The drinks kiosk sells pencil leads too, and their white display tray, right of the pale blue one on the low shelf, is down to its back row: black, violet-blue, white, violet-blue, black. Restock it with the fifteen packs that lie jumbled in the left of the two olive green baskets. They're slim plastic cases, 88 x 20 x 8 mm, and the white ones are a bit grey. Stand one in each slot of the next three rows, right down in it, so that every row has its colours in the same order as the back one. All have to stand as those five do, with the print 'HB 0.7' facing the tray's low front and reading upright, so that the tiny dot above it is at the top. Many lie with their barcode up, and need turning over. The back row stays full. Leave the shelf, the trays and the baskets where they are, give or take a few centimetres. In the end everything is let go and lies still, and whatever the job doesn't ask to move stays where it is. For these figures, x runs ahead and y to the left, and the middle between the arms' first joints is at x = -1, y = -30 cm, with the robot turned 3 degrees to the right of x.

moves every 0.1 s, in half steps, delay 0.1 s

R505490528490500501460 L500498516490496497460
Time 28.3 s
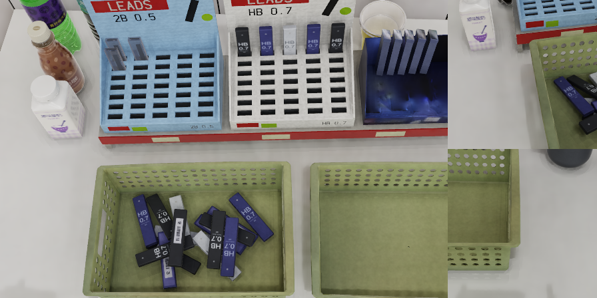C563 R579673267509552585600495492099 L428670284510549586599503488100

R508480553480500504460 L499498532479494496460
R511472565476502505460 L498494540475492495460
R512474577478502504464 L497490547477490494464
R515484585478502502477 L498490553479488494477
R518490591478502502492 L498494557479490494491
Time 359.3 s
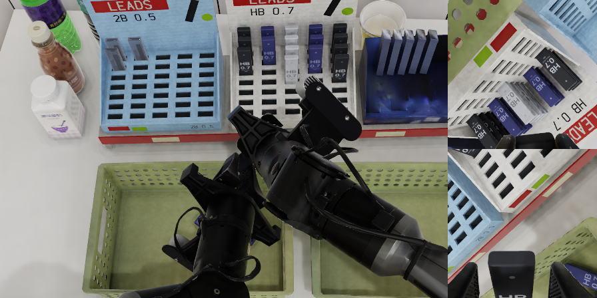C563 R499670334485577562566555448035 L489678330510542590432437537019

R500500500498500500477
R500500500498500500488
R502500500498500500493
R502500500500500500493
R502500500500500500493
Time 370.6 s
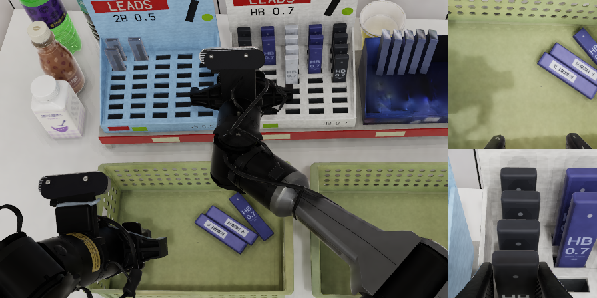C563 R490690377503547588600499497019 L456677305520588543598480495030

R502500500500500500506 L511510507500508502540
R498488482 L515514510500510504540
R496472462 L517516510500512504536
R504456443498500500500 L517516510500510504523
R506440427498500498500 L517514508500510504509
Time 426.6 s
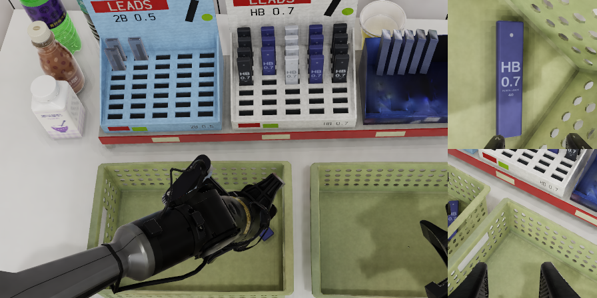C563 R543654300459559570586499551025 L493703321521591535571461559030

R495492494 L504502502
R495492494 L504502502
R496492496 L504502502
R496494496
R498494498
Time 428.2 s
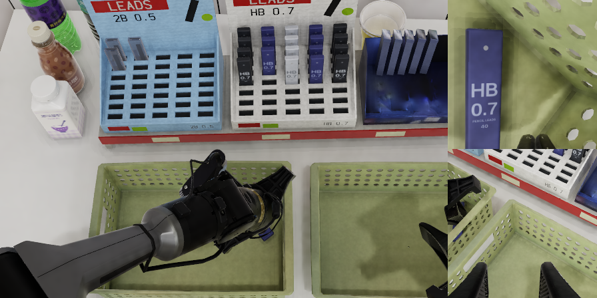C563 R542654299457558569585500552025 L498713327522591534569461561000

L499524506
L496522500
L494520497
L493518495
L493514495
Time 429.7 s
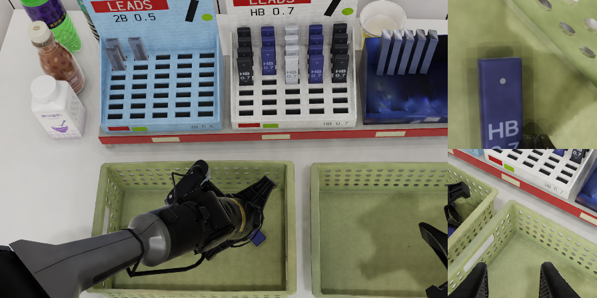C563 R542654299457558570585500552025 L490718327522591535569460560000

L460498484
L460498484
L462500484
L466500485
L470500487
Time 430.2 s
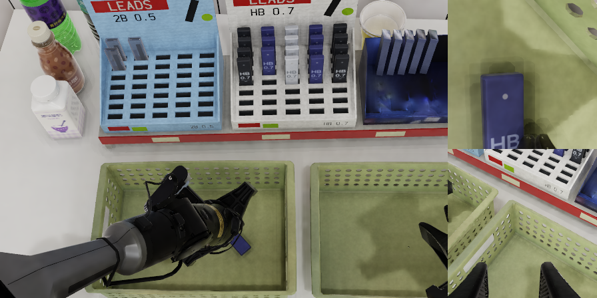C563 R542654299457558570585500552025 L483718325522591535569460560000

L479486490
L487470491
L492468481501512514500
L493470469499522526500
L492476463502530536500
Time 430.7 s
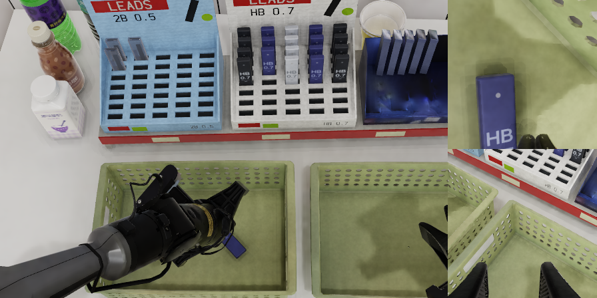C563 R542654299457558570585500552025 L481714323522591535571460558000

L490480463502534540500
L487482469506534542500
L485480473509534543500
L484474480513532543500
L482472484515530545500
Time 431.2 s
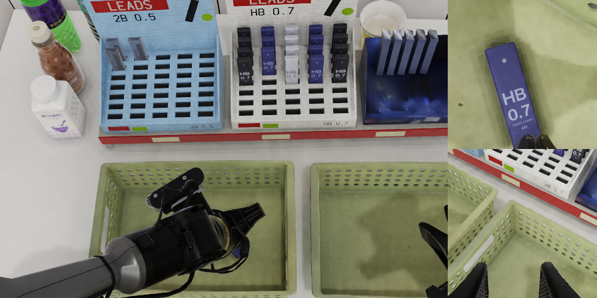C563 R542654299457558570585500552025 L481710317507594534589479540000

L483466488517528544500
L483462492519526544500
L483474496514518533500
L484486500508510521500
L486496501503504512500
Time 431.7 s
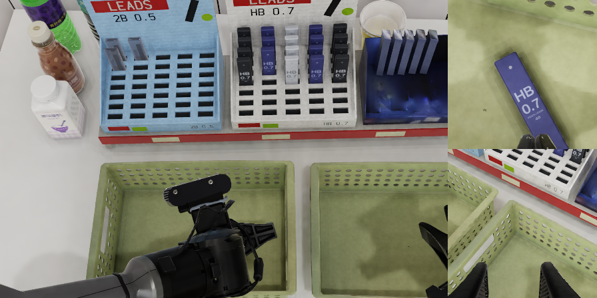C563 R542654299457558570585500552025 L480704315492590543597498523000

L490498501503502508500
L490498501503502508500
L492498499501502508500
L492498499
L496498498
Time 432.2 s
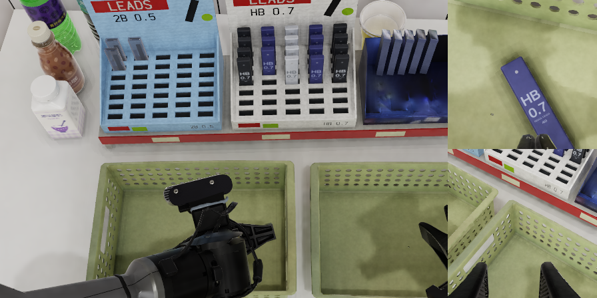C563 R542654299457558570585500552025 L479704315490589544598501522000

L498500500
hold
hold
L496502502495514507531
L492504503489526513531
L488506503484534520521
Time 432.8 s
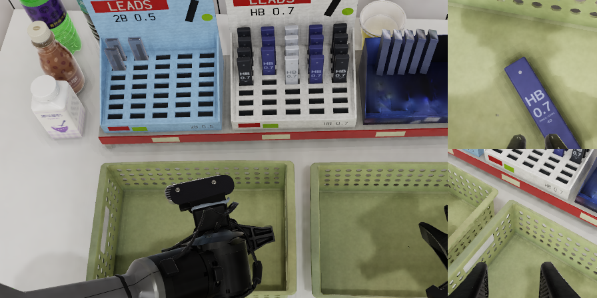C563 R542654299457558570585500552025 L479704315489589544598504517018

L488508501482534520500
L488510501480536520500
L486510499480536518500
L488508499480538516500
L488508499480538516500
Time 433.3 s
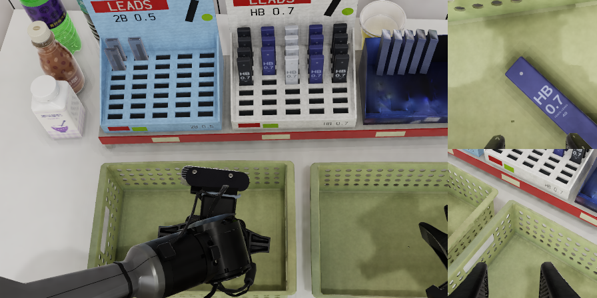C563 R542654299457558570585500552025 L477705316487592537598519489030

L490508499477538514500
L490508499477538512500
L492508499479540510500
L494506499479540510500
L494506501479540508500
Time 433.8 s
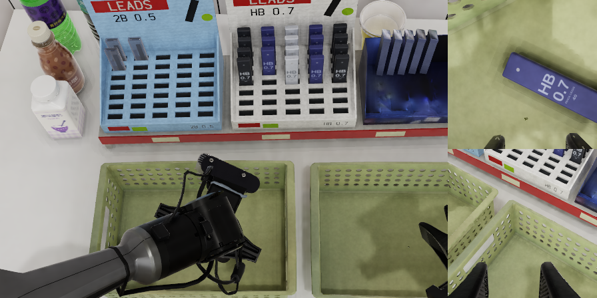C563 R542654299457558570585500552025 L475706316486595527587525458030

L496506500479540508500
L496506498481542506500
L496504498480542504500
L496504500480542502500
L498504500480542500500
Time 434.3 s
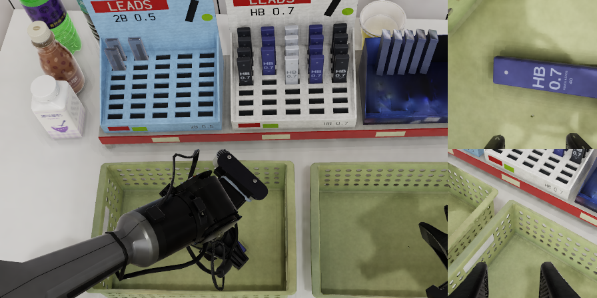C563 R542654299457558570585500552025 L474707316487597519568523430030

L500504500482542500500
L500502500482542500500
L500502500484542498500
L500502500483542496500
L502502502483544494500
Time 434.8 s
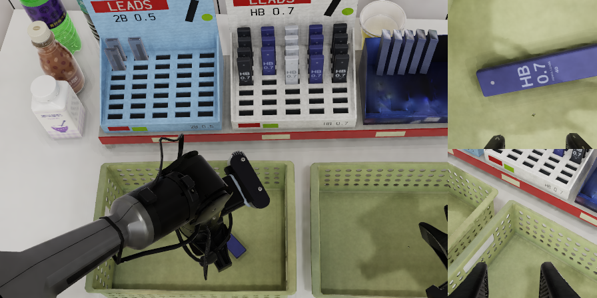C563 R542654299457558570585500552025 L473707317490599510542514410030

L502500502485544494500
L504500502485544494500
L504500502487544491500
L504498504487544491500
L504498504489544489500
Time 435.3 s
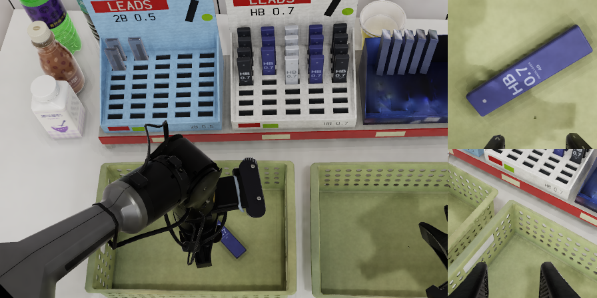C563 R542654299457558570585500552025 L473707318496600503511503401030

L504498504489542489500
L504498504491542487500
L505496506491544487500
L505496506492544485500
L507496505492544485500
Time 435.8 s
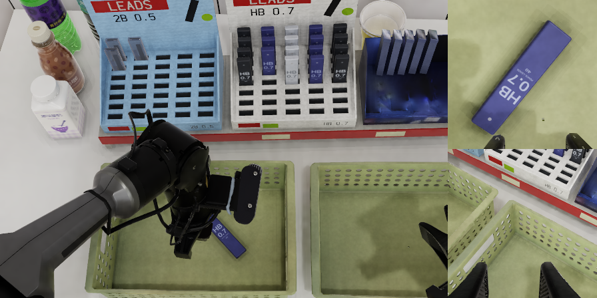C563 R542654299457558570585500552025 L474707319502600497479498402030

L507494505494544485500
L507494507496544484500
L507494507496542482500
L507494509498542482500
L507492509498542482500
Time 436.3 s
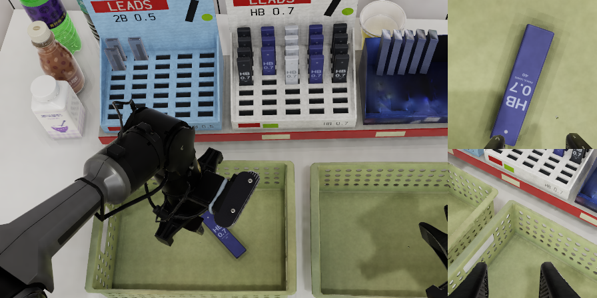C563 R542654299457558570585500552025 L474706321510599492448499414030

L507492509500542482500
L507490509500542480500
L507494505500528484500
L504496502499514490500
L504498498
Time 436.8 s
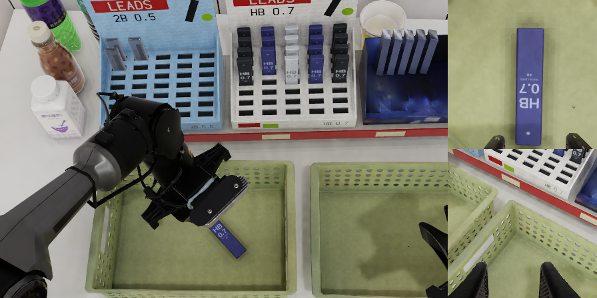C563 R542654299457558570585500552025 L475704323518598489427506432030

L504498498
L504498498
L504498498498496496500
hold
hold
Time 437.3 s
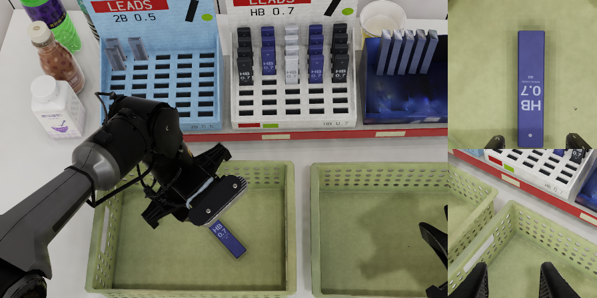C563 R542654299457558570585500552025 L475704323519598489426506433030

hold
hold
hold
L516516484499502508500
L533530468500504516500
L542538461500504520500
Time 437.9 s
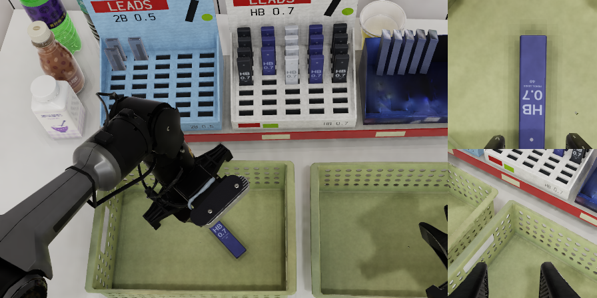C563 R542654299457558570585500552025 L477705322518598488426505432030

L530532475501502514500
L518532484505500512500
L515534488505500510500
L515536488505502510500
L511526493505502506500
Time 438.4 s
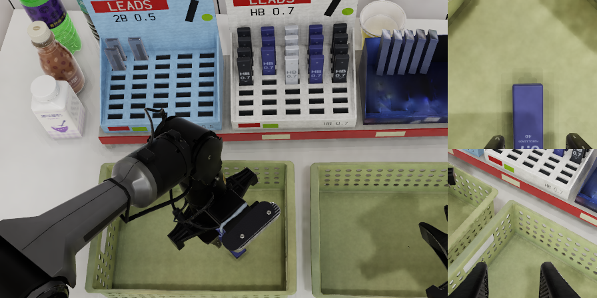C563 R542654299457558570585500552025 L482710316509599487425498434030

L506524497
L502524500
L502526500
L502522502
L502522502
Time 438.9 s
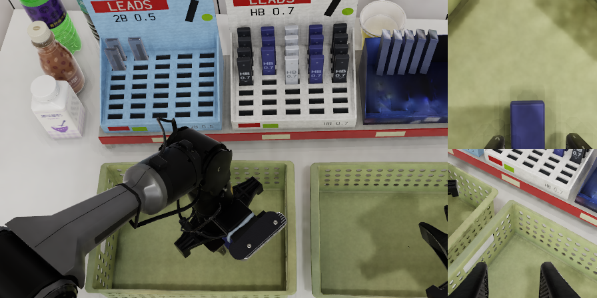C563 R542654299457558570585500552025 L483714315507599487425497434030

L502522502
L500522500
L500520500
L500514500
L502510502
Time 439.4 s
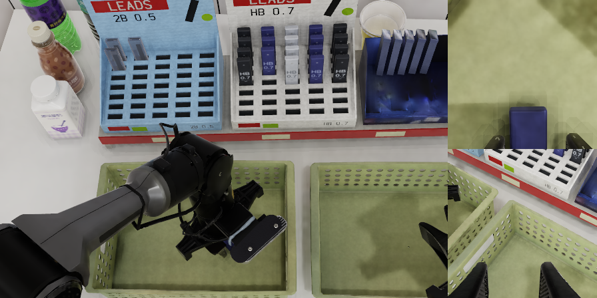C563 R542654299457558570585500552025 L483717315507599488425497434030

L502508502
L502508502
L500506500
hold
hold
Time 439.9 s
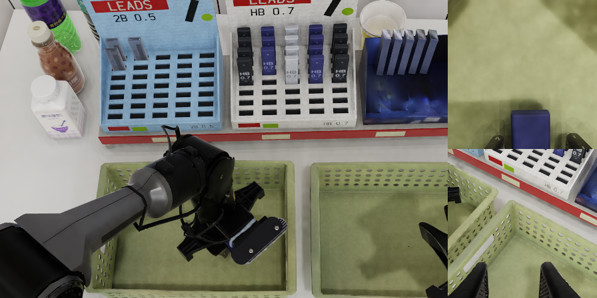C563 R542654299457558570585500552025 L483718315507599488425498434030

hold
hold
R495498509494504503500 L500500500500500500482
R488496515491508507500 L500500500500500500482
R482494520485512510500 L500500500500500500490
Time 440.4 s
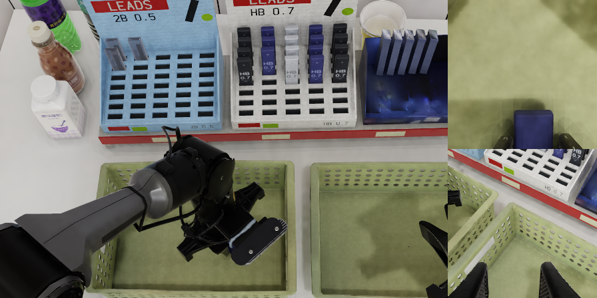C563 R542652300457557570586502551025 L483718315507599489424498435021

R480504522481512508500 L500500500500500500493
R478508522479512506500 L500484500500500500493
R478510520478514504500 L500468500500500500493
R478512520480514504500 L502440504504500498490
R482514520480514504500 L502414504508498495490
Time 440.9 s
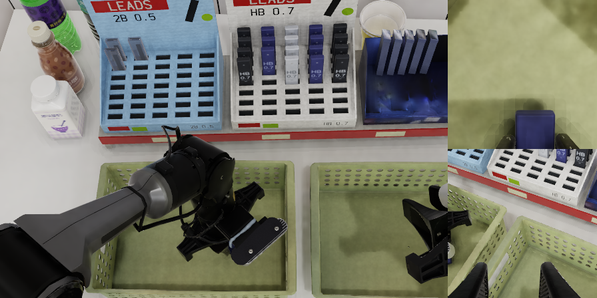C563 R537649304458559569589513544025 L483717315507599489424498434019

R486514516484510502500 L502418504507498493490
R484514516484510502500 L490438505514510503490
R480514518482512502500 L477456507524520514490
R478514520482516504500 L469468511528528521504
R476514521480516504500 L465478514529528525500
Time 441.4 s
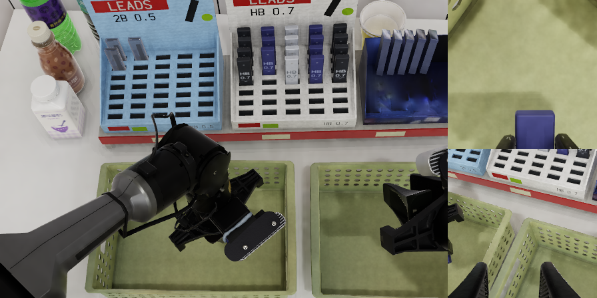C563 R533650308460564566591521535025 L482705316505600499420503440019

R476516523480518504500 L465484516529530525490
R474516523482518504500 L468484517529530525490
R474518521482518504500 L474480521529530523504
R474518521484518504500 L479478526531532523500
R474518521484518502500 L485476528531532523490
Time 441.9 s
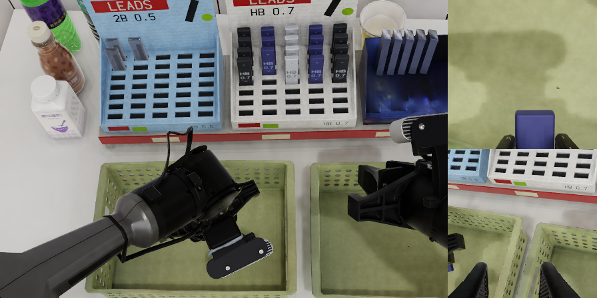C563 R527650313464568564593530521025 L475703319489598518409497459019

R474518521484518502500 L489474529530532521490
R474520521484520502500 L493470529530532519504
R474522519484520504500 L497468530530534519500
R474522519486520503500 L503466530532534519490
R472522519486520501500 L507464529532536519490
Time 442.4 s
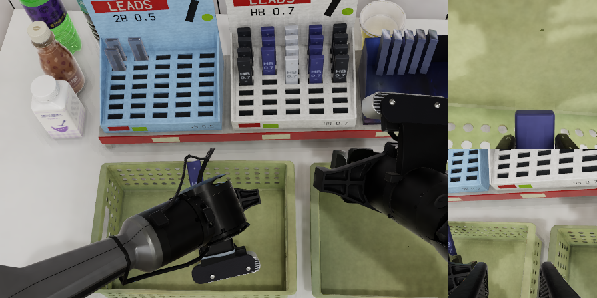C563 R520651317468571563593536507025 L474699324481589540403488480019

R472522517488520501500 L511460527532536519504
R472522517488520501500 L515458527532536517500
R472524517488522501500 L521456524530536517490
R472524517488522503500 L524456522530536517490
R473526515490522503500 L528454517532536517504
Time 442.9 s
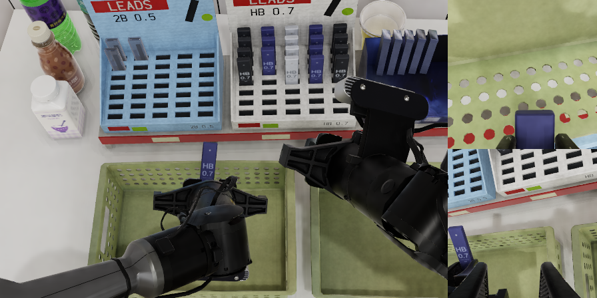C563 R513652321472573563591541492025 L477693329484577562403477502019

R473526513490522503500 L530452515532536515500
R471526513490522501500 L534450513532536515490
R471526513490522501500 L537448510532538515490
R475526511492520501500 L539450506530536513504
R479524508494518501500 L536454502525532511500
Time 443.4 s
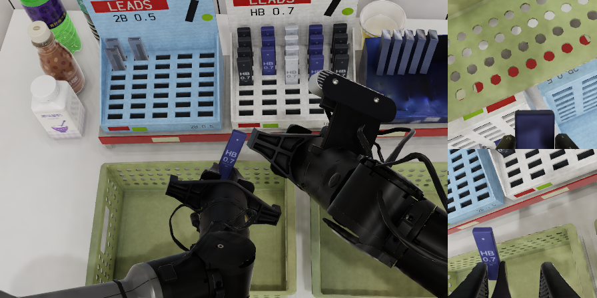C563 R506655324477574563586546478025 L483685331495561579409464521019

R483522508494516499500 L530460501523526510490
R488520505496514498500 L526466499519520506490
R494520505496510496500 L520472498515516506504
R496520502496508496500 L516474498513514505500
R496518502496508496500 L514476499512512503490
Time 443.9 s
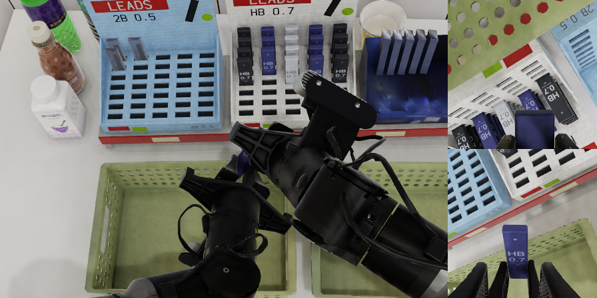C563 R502656326479574564582548470025 L489680331505551586416456531019

R496518502495508494500 L514476499510512503490
R498520502495508494500 L514476499510512503504
R500520502495506494500 L512478499510510503500
R502518500495506494500 L506482499508506501490
R504516500497504494500 L502486502504504500490
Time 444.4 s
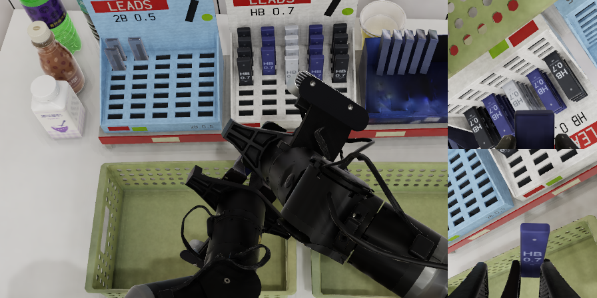C563 R500657326481575564580549466025 L492678330510546588419452535019

R506514499497502492500 L500488502504502500504
R506514499497502492500 L498488502
R506516499497502492500 L496488502502500500490
R506514499497500494500 L498490502
R504508500 L498494502502500500504
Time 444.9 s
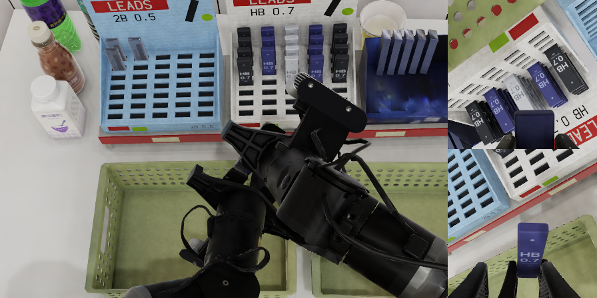C563 R500658326482575563581548465025 L493677330512545588420452535019

R502506500 L498496502
R502506500 L498496502500500500490
R502504500
R502504500 L500500502500500500504
hold
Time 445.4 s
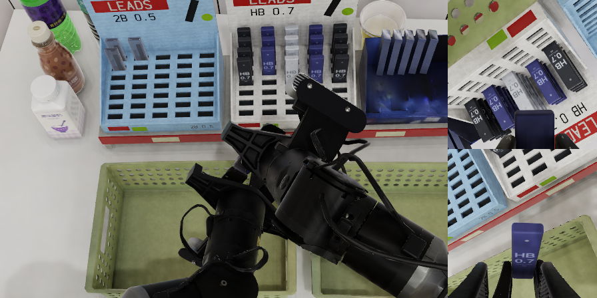C563 R500658326483576563581547465025 L493676330512545589420451535019

L500500500500498500490
hold
L500500500500500500504
hold
R501514510498504502510 L500500502500498500490
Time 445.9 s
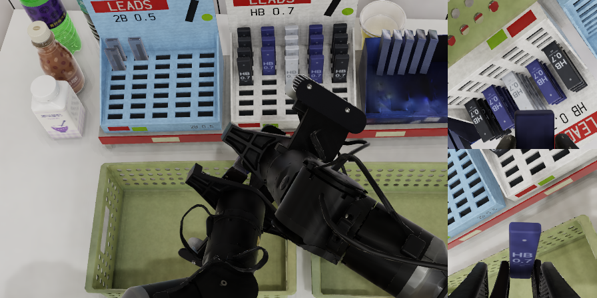C563 R500659326483576563581547465025 L493676330512545589420451535019

R502526518498506504510
R500534522499506506505 L500500500500500500504
R496522519501504506500
R492514517501502506500 L498502500500498500490
R492510517503502506500
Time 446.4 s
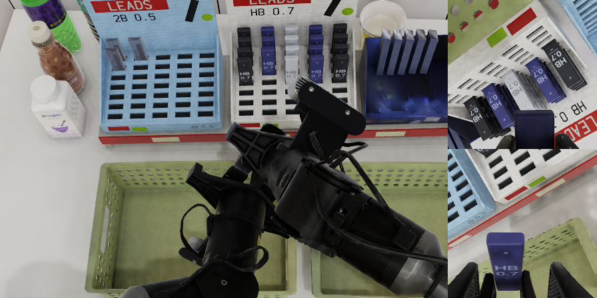C563 R501664328485577562581546463034 L493676330512544589420452535019

R494510519503502506500 L498502500500500500504
R494508515503502506500
R494506515
R494508515 L500502500500500500490
R496506515
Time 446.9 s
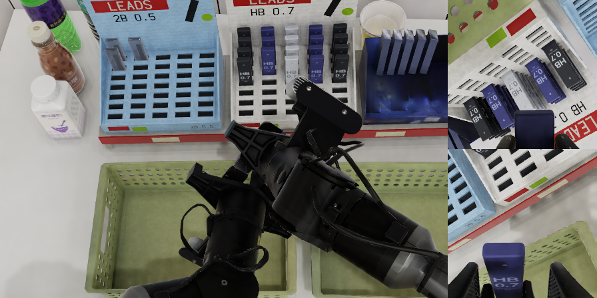C563 R500667330485577562580547462034 L493676330512544589420452535019

R496504515 L500502500500500500504
R496504515
R495500513
R495498509
R497496506 L500502500500500502490
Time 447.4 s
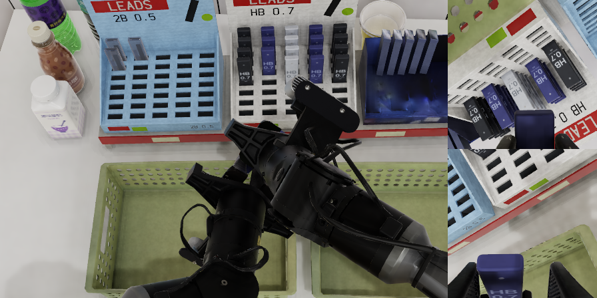C563 R500669332485577562580547462034 L493676330512544589420452535019

R497494506 L500502500500500502504
R497494506
R497494506
R497496506 L498498500500500500490
R498496504
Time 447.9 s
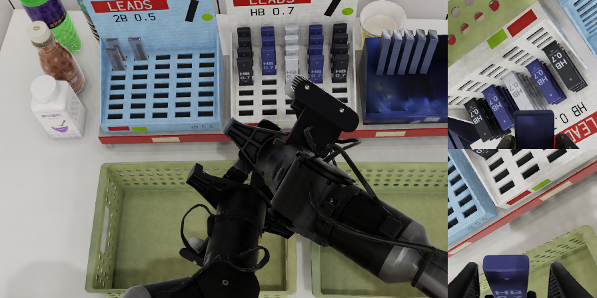C563 R500668332484576563579548462034 L493676331512545589420452535019

L500500500500500500504
hold
hold
R500500500500500500478
R500500500500500500478
